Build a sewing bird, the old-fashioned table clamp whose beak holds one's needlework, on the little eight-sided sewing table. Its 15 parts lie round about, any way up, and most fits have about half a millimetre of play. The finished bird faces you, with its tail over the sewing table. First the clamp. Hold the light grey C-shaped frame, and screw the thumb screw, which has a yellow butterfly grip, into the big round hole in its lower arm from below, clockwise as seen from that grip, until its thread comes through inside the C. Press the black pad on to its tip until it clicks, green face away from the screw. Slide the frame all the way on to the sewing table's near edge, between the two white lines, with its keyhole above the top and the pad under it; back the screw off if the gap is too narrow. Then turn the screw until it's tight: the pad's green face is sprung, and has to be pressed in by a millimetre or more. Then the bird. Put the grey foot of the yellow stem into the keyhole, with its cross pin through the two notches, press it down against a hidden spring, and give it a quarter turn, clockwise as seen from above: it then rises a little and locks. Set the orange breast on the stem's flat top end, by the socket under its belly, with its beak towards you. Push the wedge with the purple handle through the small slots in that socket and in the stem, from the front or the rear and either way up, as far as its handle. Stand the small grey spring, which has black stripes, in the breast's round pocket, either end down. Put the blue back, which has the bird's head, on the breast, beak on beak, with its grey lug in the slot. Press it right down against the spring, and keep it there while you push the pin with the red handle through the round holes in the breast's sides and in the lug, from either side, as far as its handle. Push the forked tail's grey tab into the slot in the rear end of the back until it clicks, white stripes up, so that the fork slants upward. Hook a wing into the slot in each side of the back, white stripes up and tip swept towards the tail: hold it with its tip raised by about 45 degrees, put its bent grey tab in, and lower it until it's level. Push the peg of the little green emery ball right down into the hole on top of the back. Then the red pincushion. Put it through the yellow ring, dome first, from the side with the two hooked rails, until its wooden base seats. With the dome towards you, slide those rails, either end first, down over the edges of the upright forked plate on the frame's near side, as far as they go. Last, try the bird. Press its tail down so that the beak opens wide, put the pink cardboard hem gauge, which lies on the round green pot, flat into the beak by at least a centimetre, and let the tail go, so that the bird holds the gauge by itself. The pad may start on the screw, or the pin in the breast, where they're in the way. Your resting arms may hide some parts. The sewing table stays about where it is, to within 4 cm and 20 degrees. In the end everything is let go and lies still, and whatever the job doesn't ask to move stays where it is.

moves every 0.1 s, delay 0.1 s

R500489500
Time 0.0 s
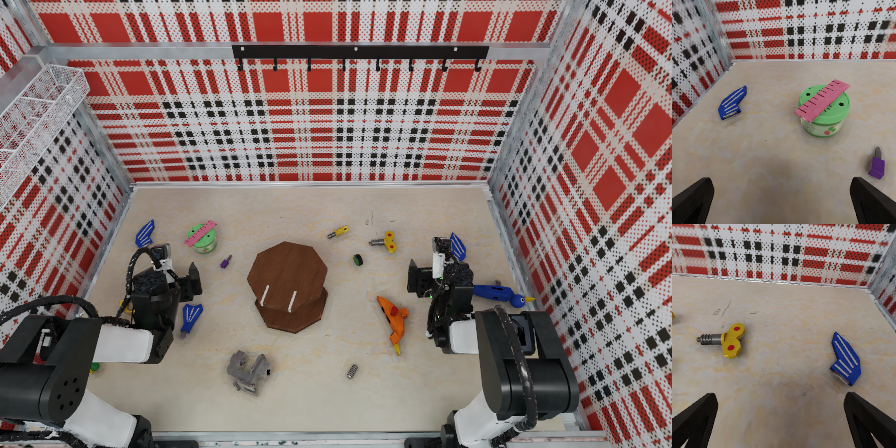C551 R561700384497536593600497504092 L406700379478534592598508520092

R500477500
R484470489497495498495
R468466480494490495495
R447483465488483492490
R436503454481479489492
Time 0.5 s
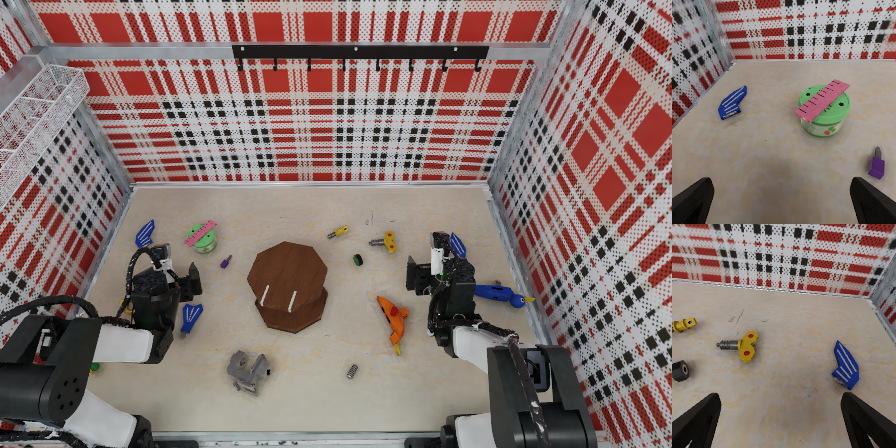C551 R552688379489537592599495513084 L406700379478534592598508520092

R434520447476478486489
R437523444475478485493
R439520444477479484489
R441516445479479484492
R442514445480480484489
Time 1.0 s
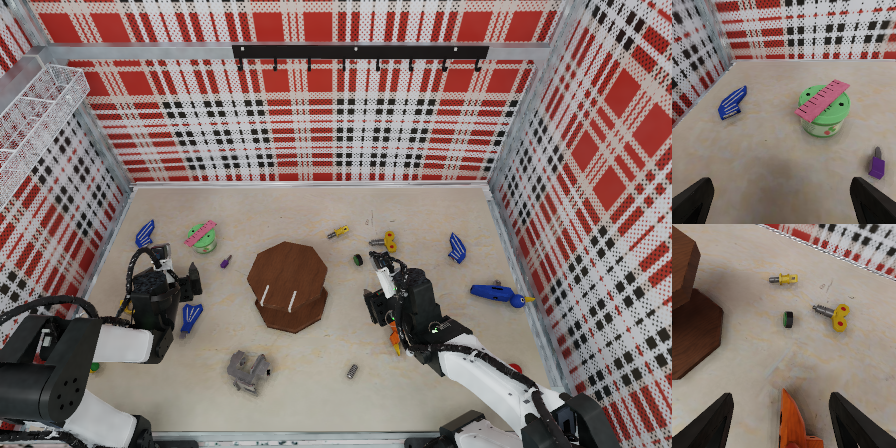C551 R521694357467562571586488550066 L406700379478534592598508520092

R443513446480481485493
R443514447479482485493
R444514447479482485500
R444512447480482486500
R443511446481481486500
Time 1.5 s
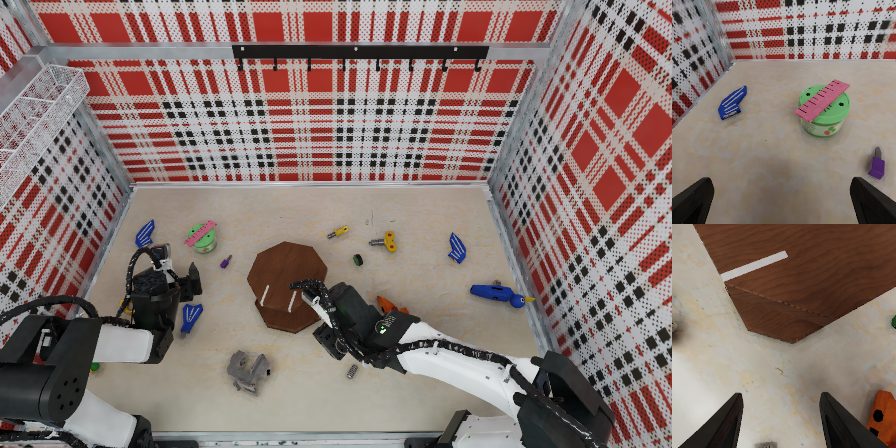C551 R493698336461582543563490577056 L406700379478534592598508520092

R442513445480480486500
R441514444480480487500
R459520460484486490500
R478524476489492493500
R495523489493498495500
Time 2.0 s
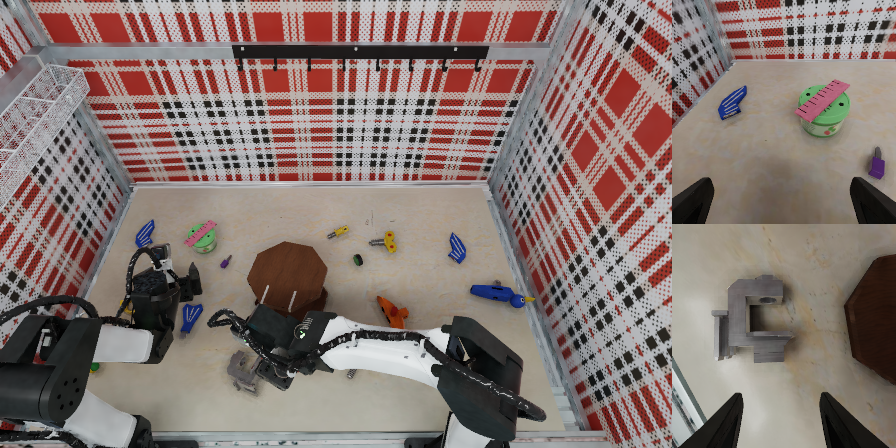C551 R471704319465592517541499591056 L406700379478534592598508520092

R497518496496500497500
R496510497
R497505498
R498503498
R499503498
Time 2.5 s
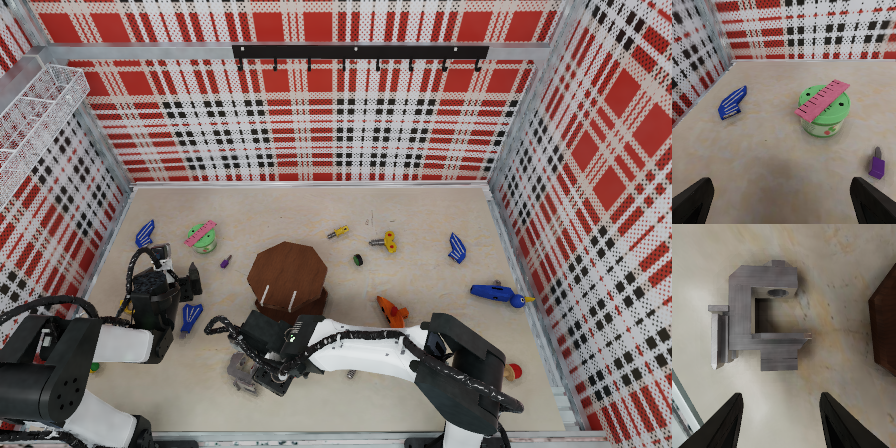C551 R470708319468593515541499591056 L406700379478534592598508520092

R499503497
R499503497
R500503497
R500503498
R500503498
R500503497
R500503497
R500503497
R500503497
R500503497
R500503497
R500503498
R500503498
hold
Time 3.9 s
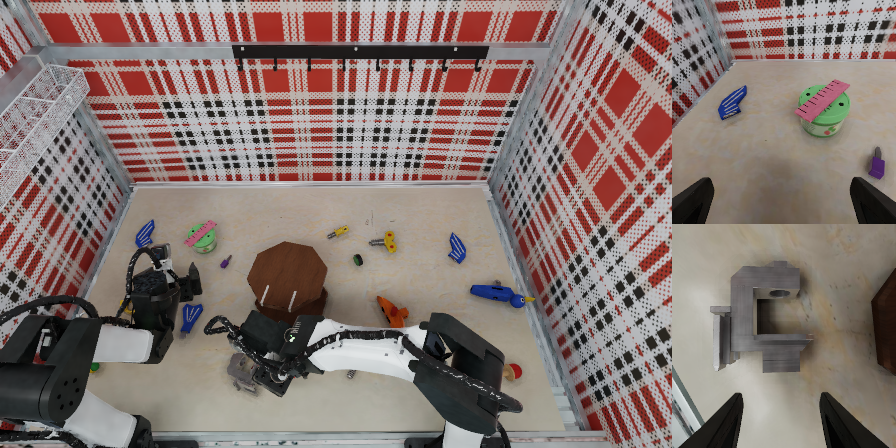C551 R470708319468594514541500591056 L406700379478534592598508520092

hold
hold
R496508501
R493514503
R490517504499500499500
R491510504
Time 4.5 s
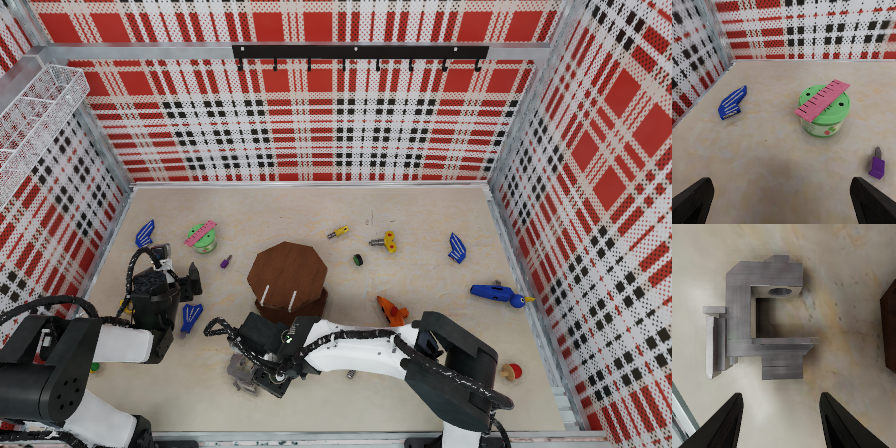C551 R469713319470594513541501591056 L406700379478534592598508520092

R490505503
R489500504501500503500
R488501504502500503500
R490503504
R491503504
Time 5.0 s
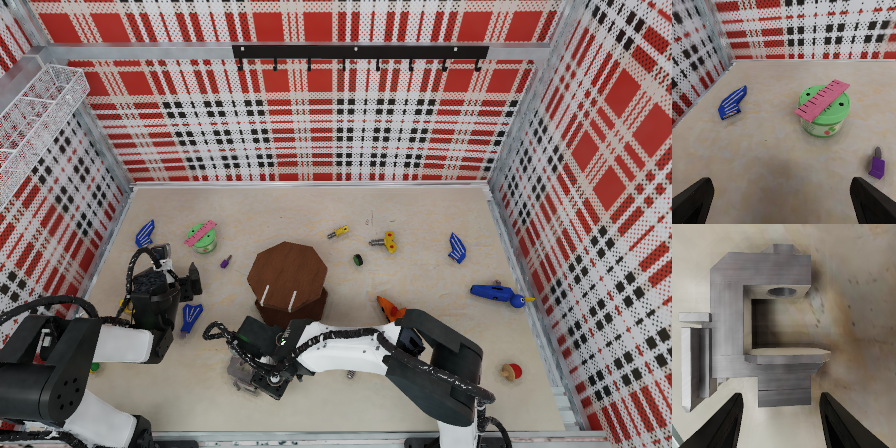C551 R468717319471595512541501591056 L406700379478534592598508520092

R491503504
R492503504
R493501504
R495499503
R495497503
